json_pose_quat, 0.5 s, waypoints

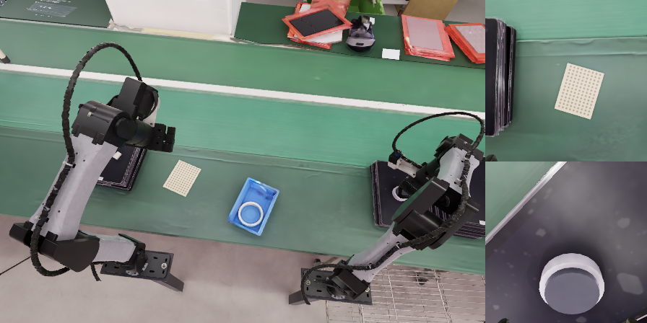R 309 -533 107, 6 1 -100, 71 -70 3, 72. L 277 251 305, 46 1 -89, -2 -100 -2, 93. Camera -120 -15 931, 49 3 -87, 10 -99 2
{"right": {"position": [0.309, -0.533, 0.107], "rotation": [0.007, 0.921, 0.388, 0.027], "gripper": 0.072}, "left": {"position": [0.277, 0.251, 0.305], "rotation": [0.010, -0.971, 0.013, -0.238], "gripper": 0.093}}

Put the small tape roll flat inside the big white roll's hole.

{"right": {"position": [0.313, -0.536, 0.080], "rotation": [0.012, 0.921, 0.388, 0.031]}}
